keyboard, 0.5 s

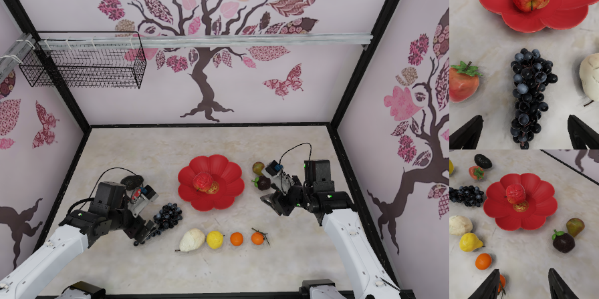R 134 698 405, -59 65 48, 63 0 78, 54. L -250 782 366, 38 82 44, 73 3 -68, 90. Camera 889, 0 77 64, 100 0 0

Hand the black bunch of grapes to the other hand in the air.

L> a3 f2 s3
